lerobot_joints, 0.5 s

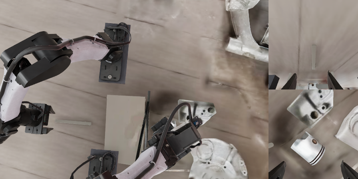R joints 37 89 40 -22 -4 -4, 234 -41 117, 22 25 -94, 67 -74 -4, 91. L joints -134 123 78 -58 -12 44, -200 -28 85, 31 1 -95, -1 100 1, 50. Camera 105 -73 1089, -2 18 -98, 100 9 0
{"right_j1.pos": 36.5, "right_j2.pos": 89.3, "right_j3.pos": 39.8, "right_j4.pos": -21.7, "right_j5.pos": -3.7, "right_j6.pos": -4.5, "right_grip.pos": 99, "left_j1.pos": -134.2, "left_j2.pos": 123.4, "left_j3.pos": 77.7, "left_j4.pos": -58.3, "left_j5.pos": -11.9, "left_j6.pos": 44.0, "left_grip.pos": 54}

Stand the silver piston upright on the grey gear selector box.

{"right_j1.pos": 26.7, "right_j2.pos": 87.4, "right_j3.pos": 31.8, "right_j4.pos": -11.0, "right_j5.pos": -21.6, "right_j6.pos": -33.5, "right_grip.pos": 100, "left_j1.pos": -134.2, "left_j2.pos": 123.4, "left_j3.pos": 77.9, "left_j4.pos": -58.5, "left_j5.pos": -11.9, "left_j6.pos": 44.0, "left_grip.pos": 55}
